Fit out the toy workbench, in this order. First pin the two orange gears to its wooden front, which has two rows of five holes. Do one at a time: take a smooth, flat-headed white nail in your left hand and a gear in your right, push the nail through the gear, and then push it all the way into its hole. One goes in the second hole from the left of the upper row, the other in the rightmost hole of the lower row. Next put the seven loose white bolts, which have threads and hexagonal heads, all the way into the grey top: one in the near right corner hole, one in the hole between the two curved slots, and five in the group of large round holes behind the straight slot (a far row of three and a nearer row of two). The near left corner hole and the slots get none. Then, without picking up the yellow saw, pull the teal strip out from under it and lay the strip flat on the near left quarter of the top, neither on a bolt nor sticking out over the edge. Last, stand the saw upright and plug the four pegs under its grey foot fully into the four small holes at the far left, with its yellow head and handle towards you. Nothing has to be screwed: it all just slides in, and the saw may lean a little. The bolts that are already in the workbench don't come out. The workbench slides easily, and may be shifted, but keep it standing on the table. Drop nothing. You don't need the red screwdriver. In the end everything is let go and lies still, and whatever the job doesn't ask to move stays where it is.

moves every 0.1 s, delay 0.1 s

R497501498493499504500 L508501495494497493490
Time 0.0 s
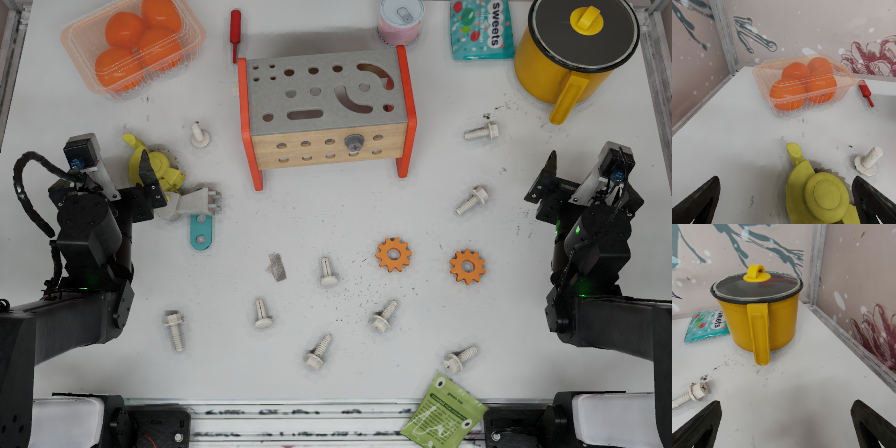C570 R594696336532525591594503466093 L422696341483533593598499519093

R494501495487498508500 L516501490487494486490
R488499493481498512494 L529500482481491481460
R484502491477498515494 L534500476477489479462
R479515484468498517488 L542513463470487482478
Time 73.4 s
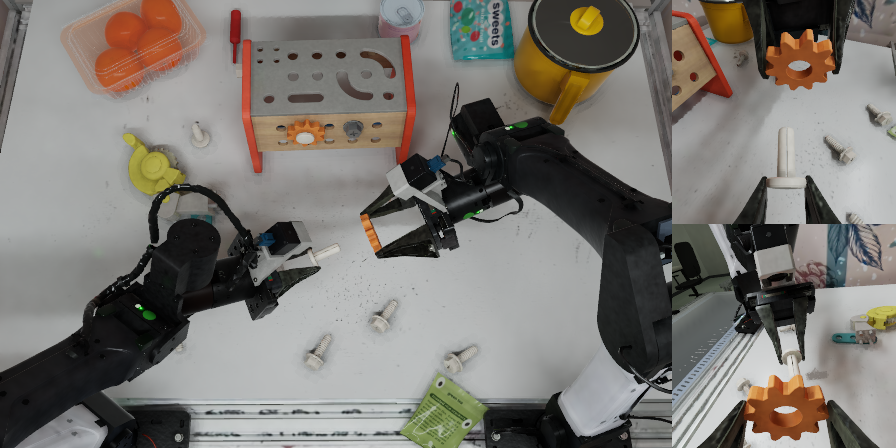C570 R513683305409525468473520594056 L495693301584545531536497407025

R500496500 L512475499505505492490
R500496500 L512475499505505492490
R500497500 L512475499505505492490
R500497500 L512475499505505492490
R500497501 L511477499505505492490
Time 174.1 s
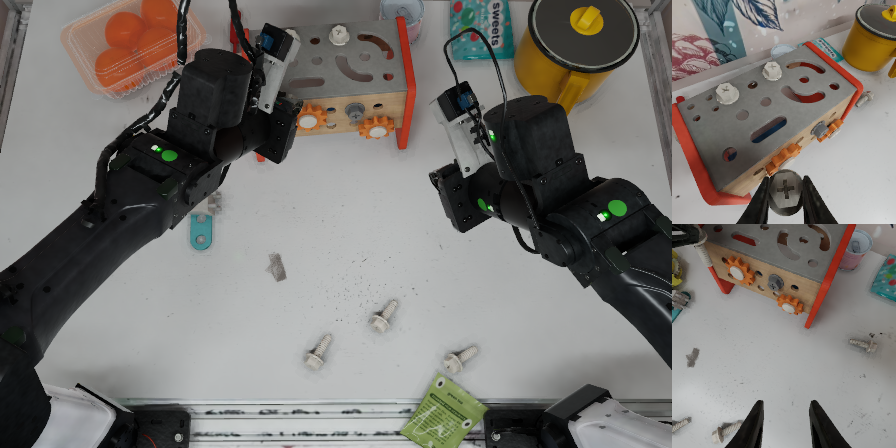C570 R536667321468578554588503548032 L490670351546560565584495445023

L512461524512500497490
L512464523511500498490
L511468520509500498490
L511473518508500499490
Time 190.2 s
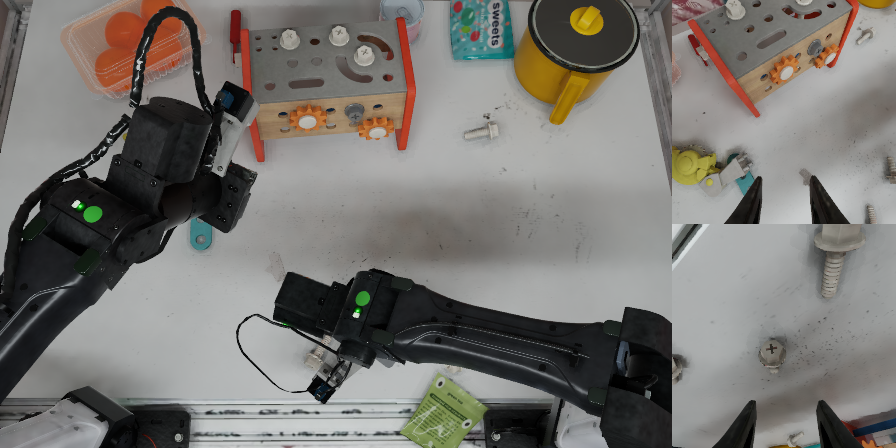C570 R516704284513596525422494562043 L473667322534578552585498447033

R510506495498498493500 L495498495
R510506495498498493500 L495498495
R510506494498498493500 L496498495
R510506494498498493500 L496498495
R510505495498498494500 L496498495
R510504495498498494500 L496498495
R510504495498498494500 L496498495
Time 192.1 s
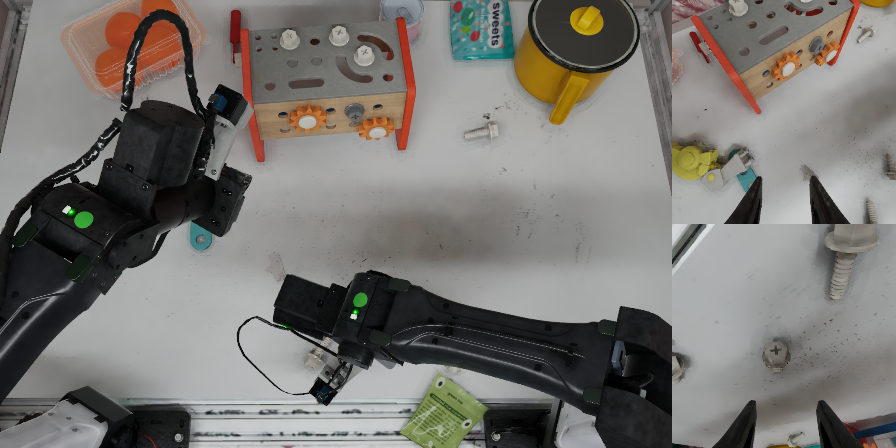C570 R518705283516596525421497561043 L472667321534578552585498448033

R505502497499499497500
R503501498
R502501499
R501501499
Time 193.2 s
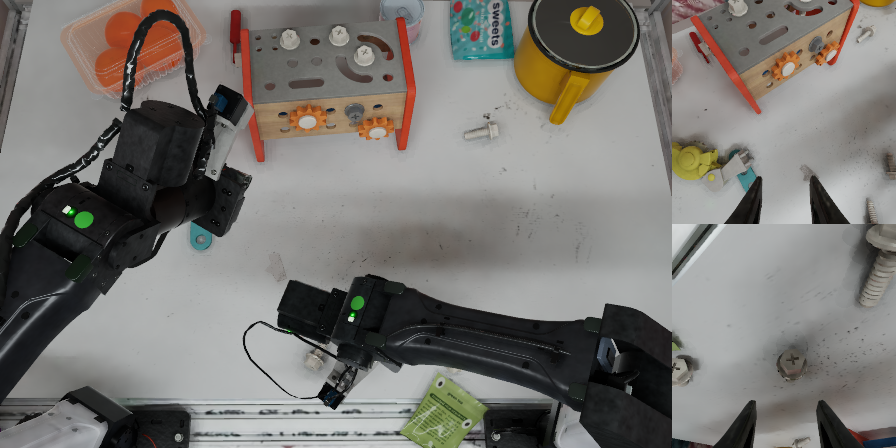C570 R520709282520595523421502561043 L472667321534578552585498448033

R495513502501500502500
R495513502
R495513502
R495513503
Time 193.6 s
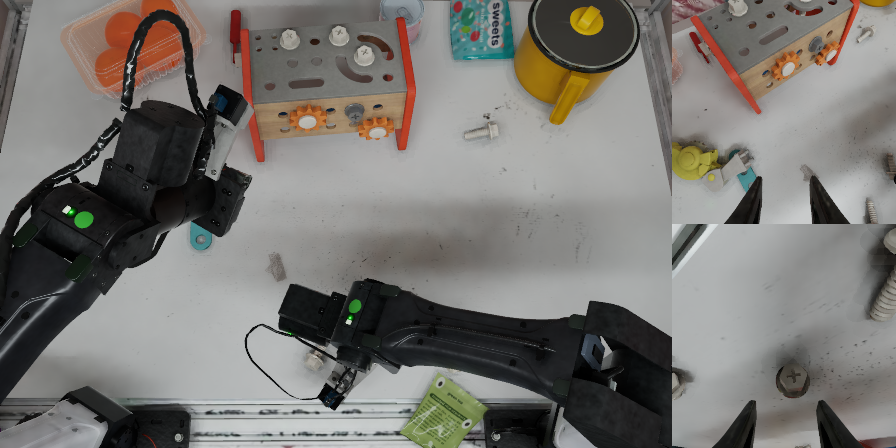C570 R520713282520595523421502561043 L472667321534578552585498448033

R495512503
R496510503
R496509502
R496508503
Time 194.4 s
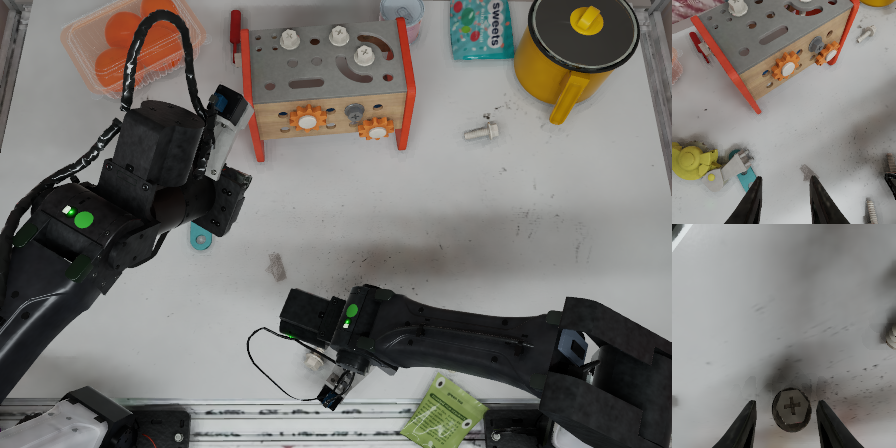C570 R519718282519595523421501561043 L472667321534578552585498448033

R497504502
R498503502
R498502502
R498501502
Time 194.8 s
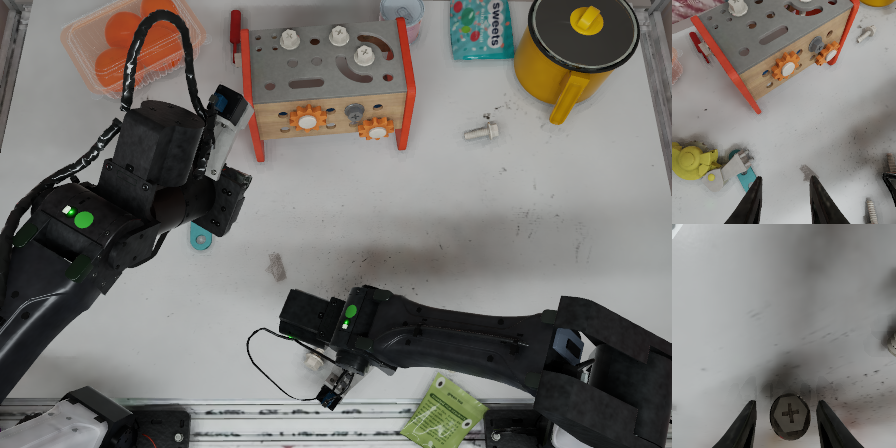C570 R519719282518595523421500561043 L472667321534578552585498448033

R499501502
R499501502
R499501502
R499501502
R499501502
R499501502
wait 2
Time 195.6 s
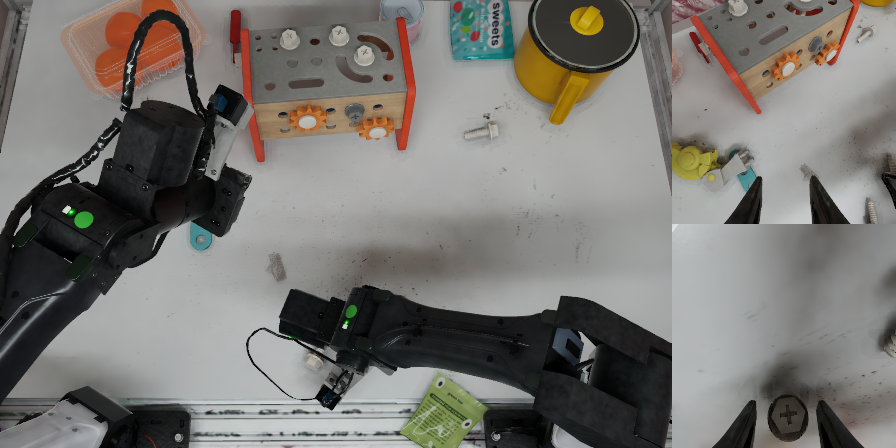C570 R519719283518595524421500561043 L472667321534578552585498448033

hold
hold
hold
R500500500500501500460 L490500483
R500500500500501500460 L481500465
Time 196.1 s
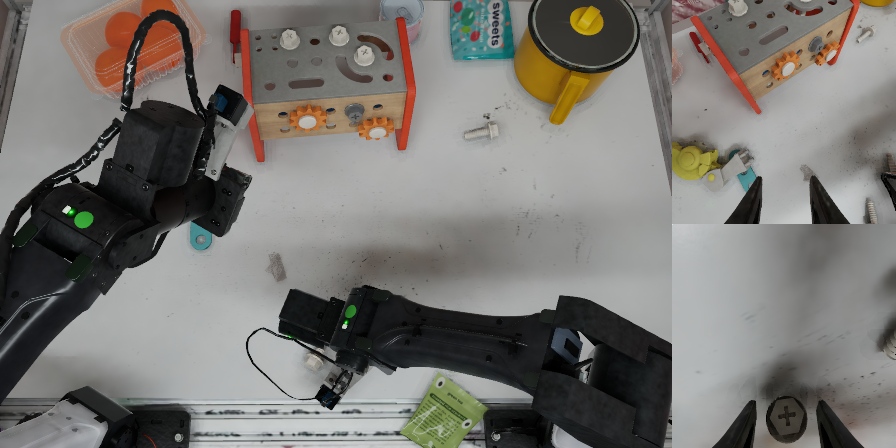C570 R519719283518595524421500561028 L472667320534579552585498448033

R500500499500501499472 L475500455
R500500499500501500472 L475497455
R500485500500501500472 L484500472
R500470500500502501490 L492506486497499502500
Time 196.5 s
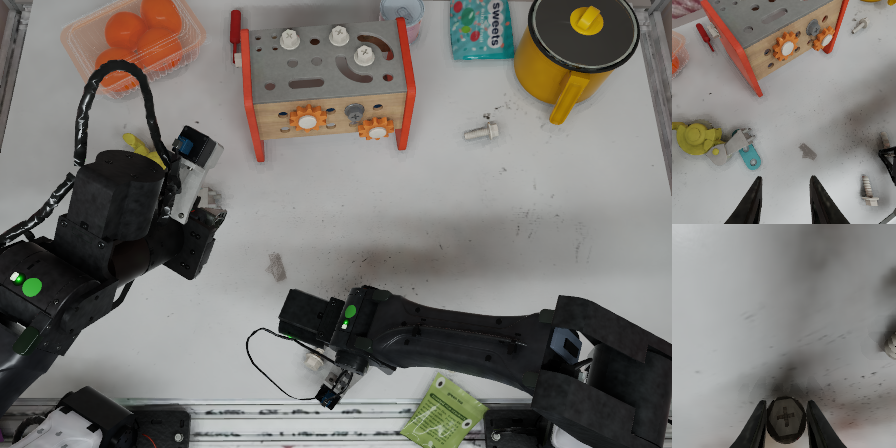C570 R519719283518595524421500561028 L464665307535576554585498448033

R497457508502516513490 L498508496497499502500
R492447517506530526490 L500507499497500502500
R490445528507542535490 L501505500
R488449533506547539490 L501504501
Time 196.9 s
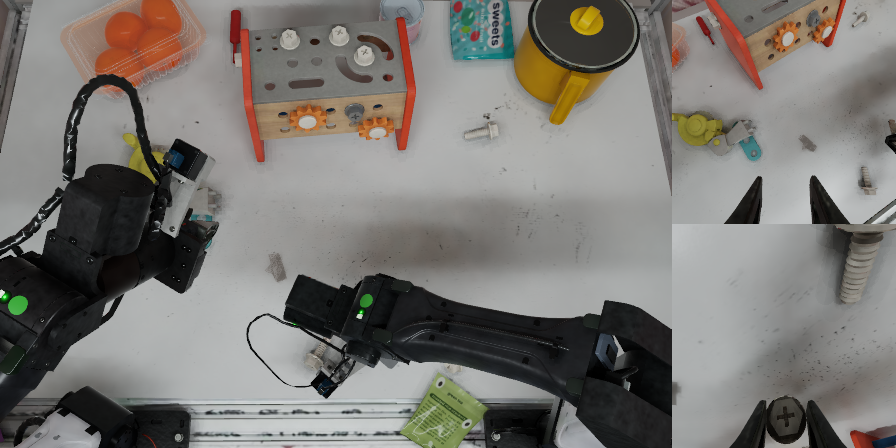C570 R519707287508596527435485574028 L463666306534577553585498448033

R484455536504547540490 L501503501
R480457538504546542490 L501502501
R476456540504544543490 L501502501
R474453542504542545490 L501502501
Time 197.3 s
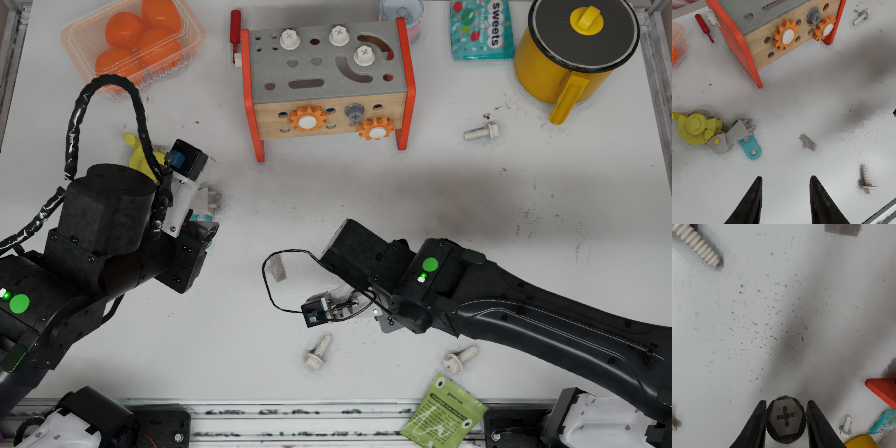C570 R518697298490594533482466592028 L463667306534578553585498448033

R474453543504539544490 L501502501
R473451545504536544490 L501502501
R473451545505532543490
R473449545505529542490
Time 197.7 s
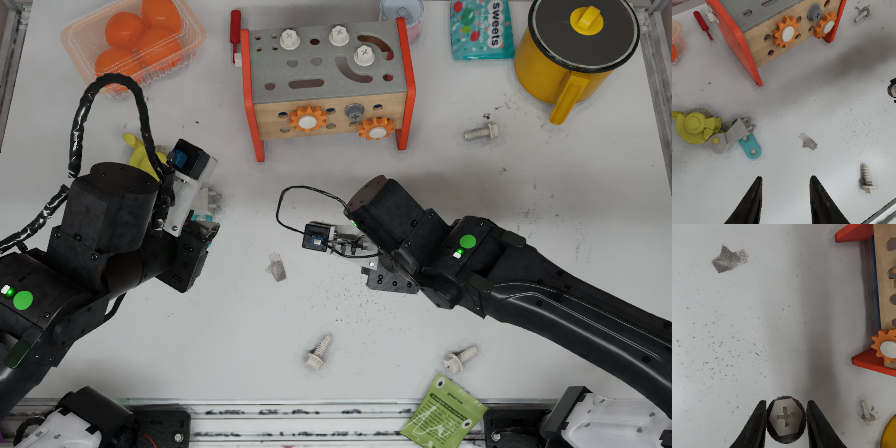C570 R515690310475587543528464589028 L463667306534579552585498448033

R473446545506526541490
R474445544506524540490
R474444544507521537490
R475445543507518536490
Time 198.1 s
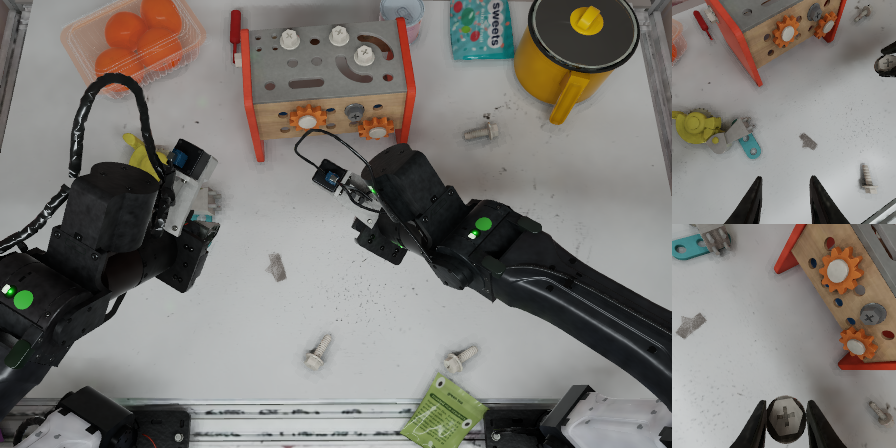C570 R512683321465577553558473577028 L463667306534579552585498448033

R476448542507516533490
R478452541506514530490
R479453539506512528490
R480452537507511527490
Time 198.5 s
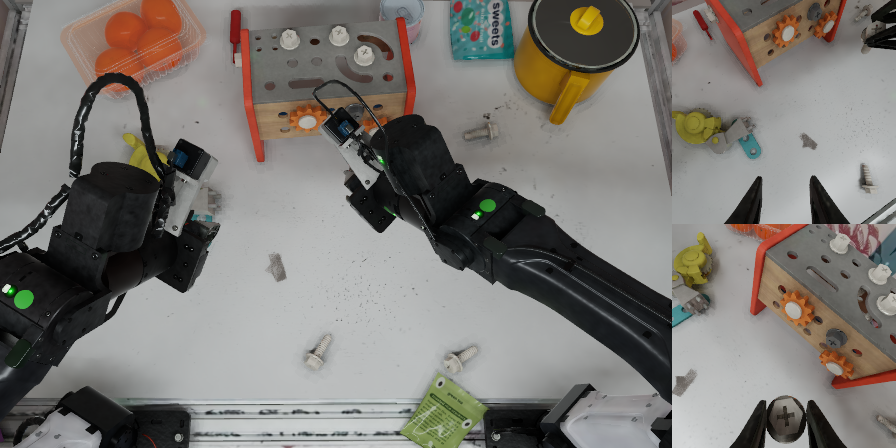C570 R509677331458568560573485567028 L463667306534579552585498448033

R481453535507509525490
R482454534507508523490
R483454535507507521490
R484455534507506519490
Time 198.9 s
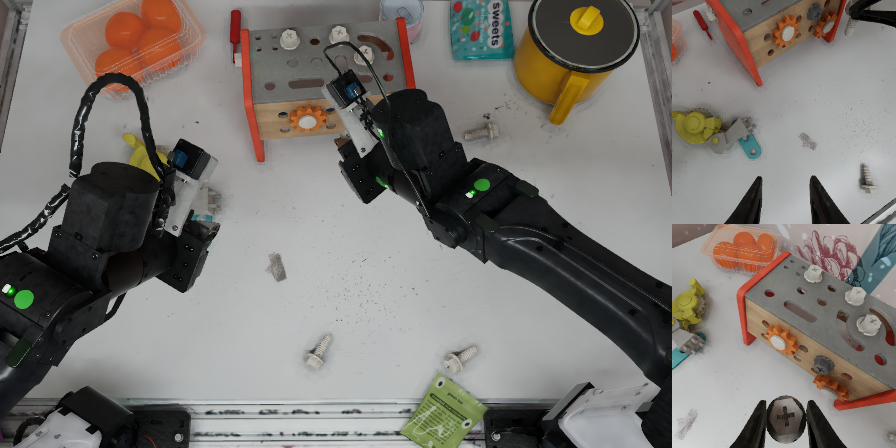C570 R506672339455562565580494560028 L463667306534579552585498448033

R485457533507505516490
R485458531507504513490
R486460531506503511490
R488462529506503510490
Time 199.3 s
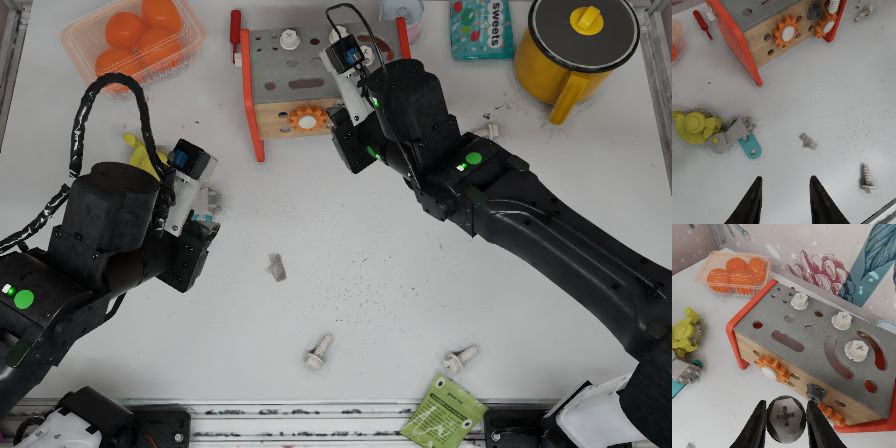C570 R503667348455557568582497557028 L463667306534579552585498448033

R490467528505503509490
R491471526504503508490
R491475525503502507490
R491476524503502507490
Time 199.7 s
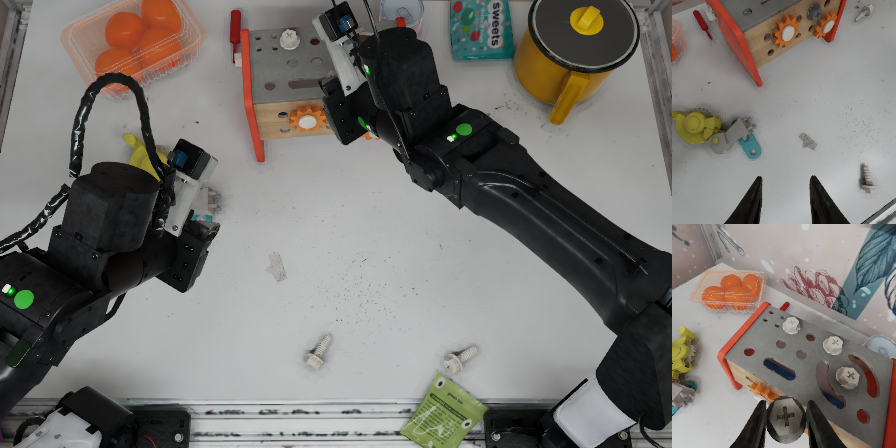C570 R501664355455556570584498555028 L463667306534579552585498448033

R492480522503502507490
R492483521504502507490
R492485519504501507490
R492485519504501507490
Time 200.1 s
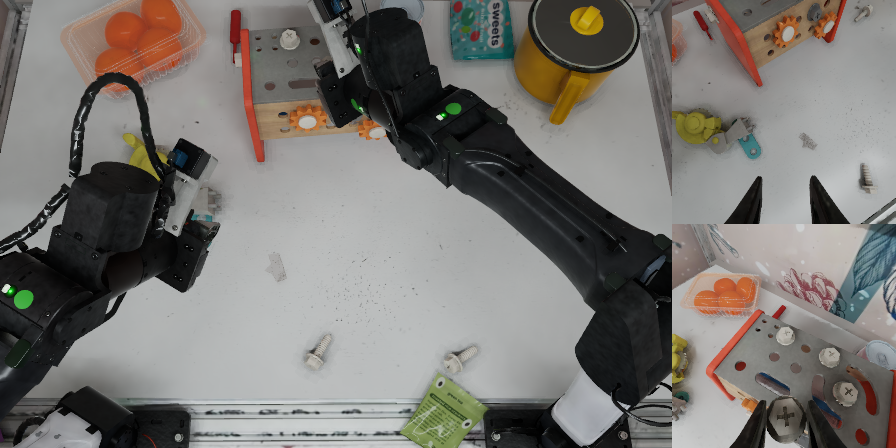C570 R500666360457557570584498554028 L463667306534579552585498448033

R492482520505501508490
R492480520506500508490
R493477516506500508490
R493474512506500508490
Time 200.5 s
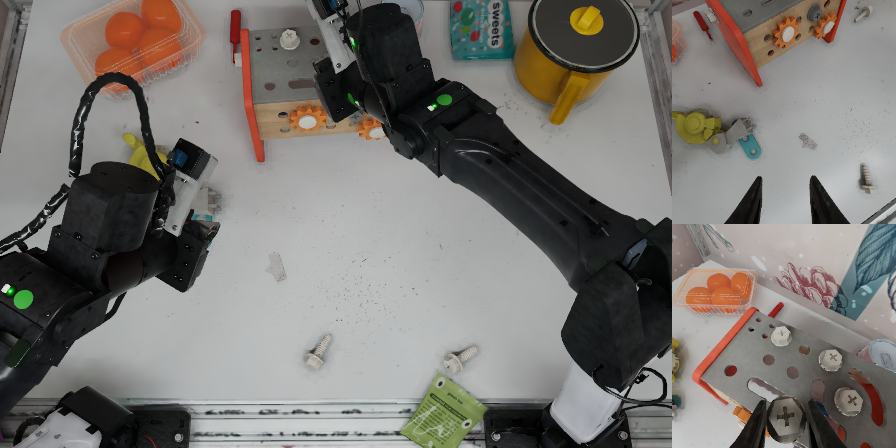C570 R500669363458558569585499553028 L463667306534579552585498448033

R493472510507500508490
R492471509507500508490
R493472509507500508490
R493472509507500508490
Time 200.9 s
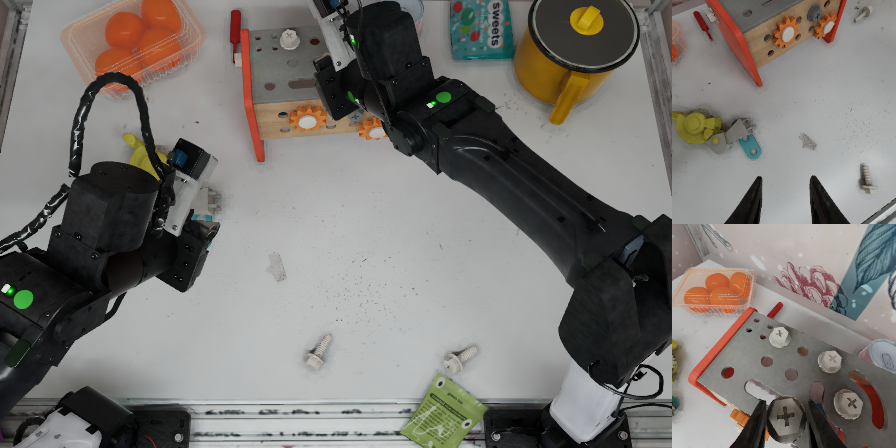C570 R500669364458558569585499553028 L463667306534579552585498448033

R493472509507500508490
R492472509507500508490
R493472509507500508490
R493474508506500507490
R495479507505500507490
R495480506505500506490
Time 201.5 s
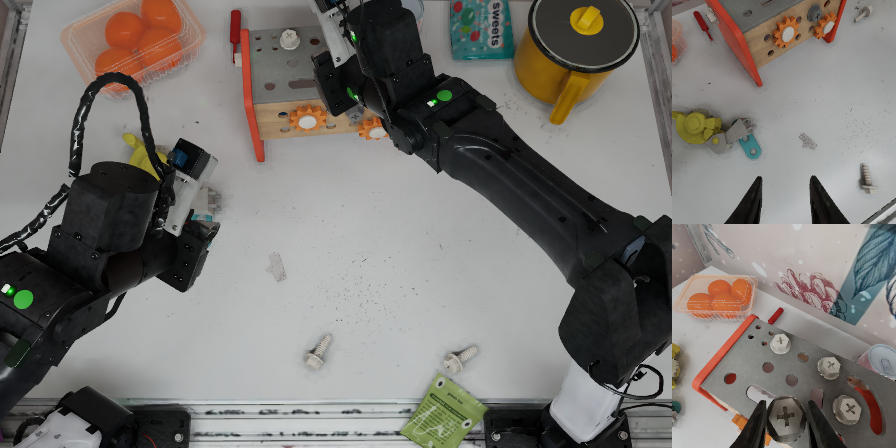C570 R500666364456556570585499553028 L463667306534579552585498448033

R495482506504500506490
R496482506504500506490
R496482506504500506490
R496482506504501506490
R496482506505501506490
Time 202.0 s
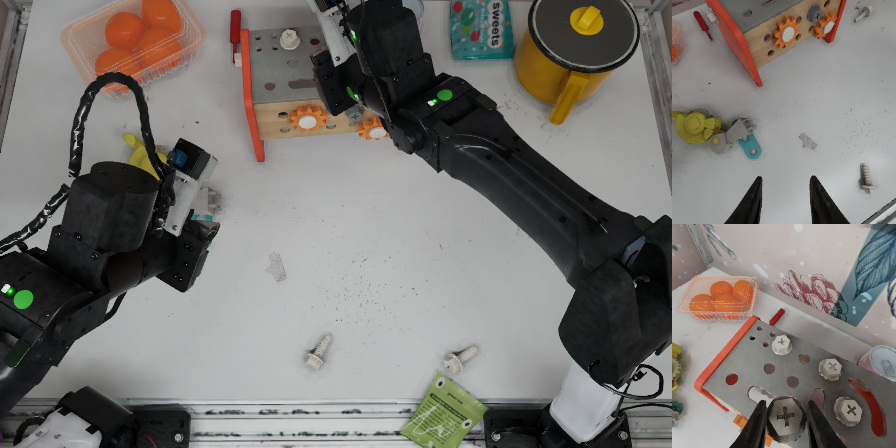C570 R499666364456556570584500554028 L463667306534579552585498448033

R496482506505501506490
R496482506504501505490
R497483506504501505490
R497483506504501505490
R497484505504501505490
R497484505504501505490
R497484505504501505490
R497484505504501505490
R497484505504501505490
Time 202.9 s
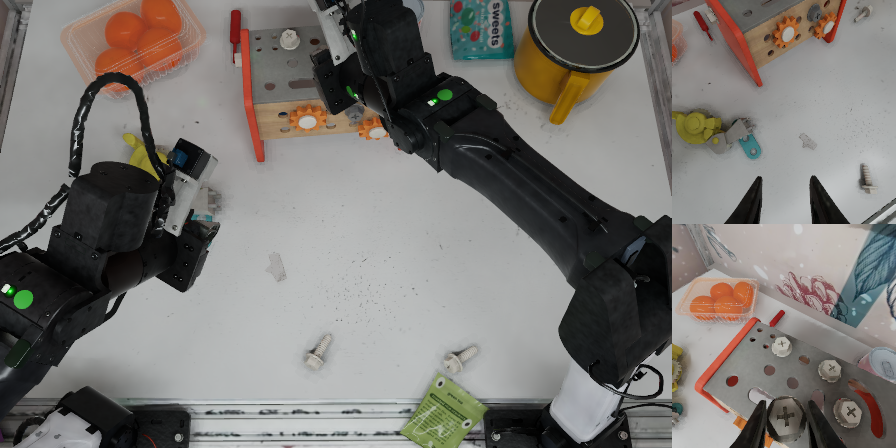C570 R499666365455555570584500554028 L463667306534579552585498448033

R497484505504501505490
R498486504503500504490
R498489503502500503490
R499491502
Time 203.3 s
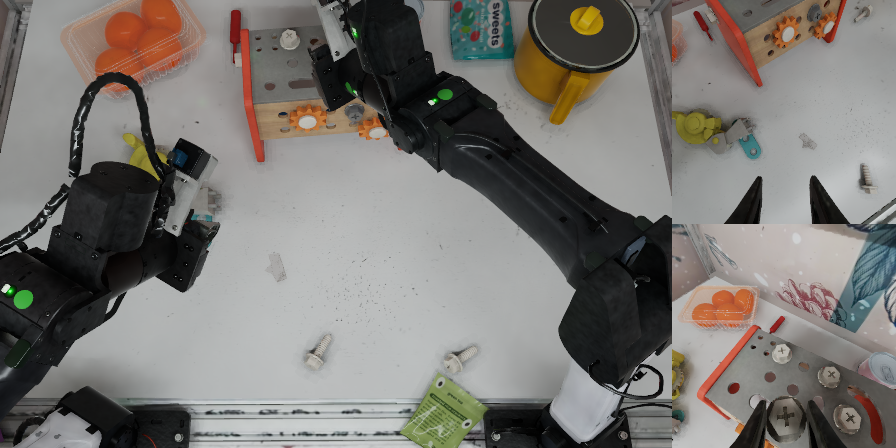C570 R499664366454553572585501553028 L463667306534579552585498448033

R499493502
R499495501
R500495501
R500495501
R500495501
R500495501
R499496501
R500496501
R499495501
R500496501
R497499511
R495503522
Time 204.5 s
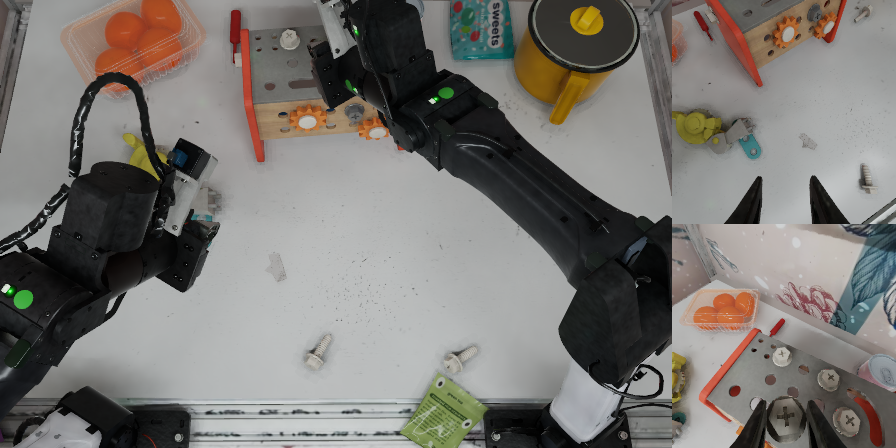C570 R498663366454552572585501553028 L463667306534579552585498448033

R494510524
R496519518
R497521509
R495514505
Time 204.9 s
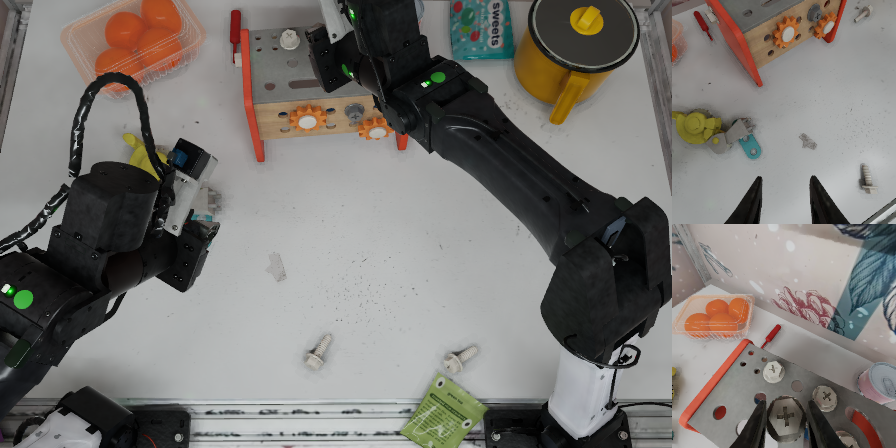C570 R497666373454552573585502552028 L463667306534579552585498448033

R496508503
R498505502
R499505501
R499506501
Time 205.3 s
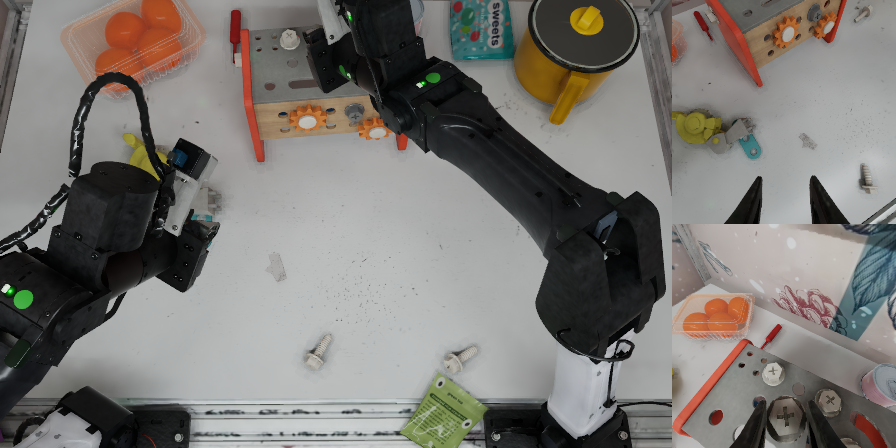C570 R497667374454550573585502552028 L463667306534579552585498448033

R499506500
R499506500
R499507500
R499507500
R500507500
R499507500
R500507500
R500507500
R500507500
R499511501
R499514501499499497490
R499517501498499497490
R499518501498499497490
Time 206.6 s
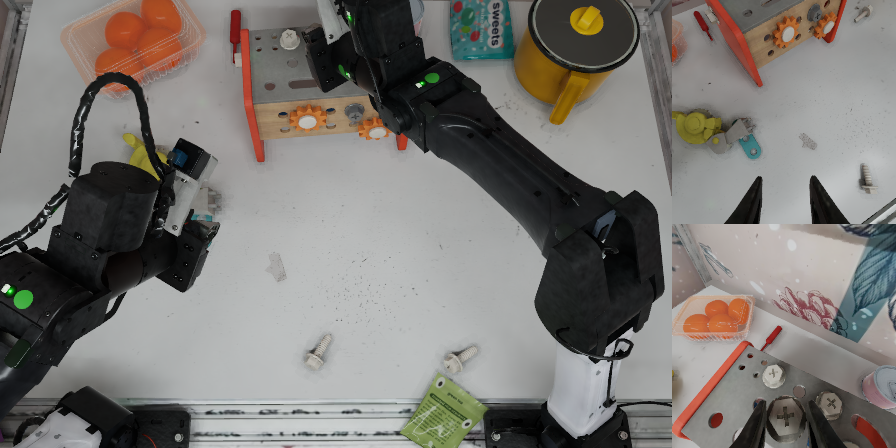C570 R496668374454551573585502553028 L463667306534579552585498448033

R499516500496501500490
R499514500495503502490
R500513500499499497490
R500513500503495491490
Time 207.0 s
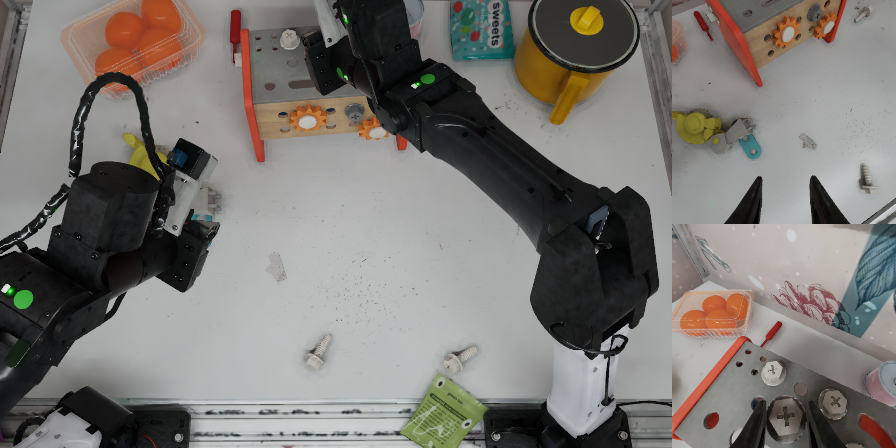C570 R496670374454552572585504552028 L463667306534579552585498448033

R500514500500498495490
R500514500496502500490
R500515500496502501490
R500515500497500499490
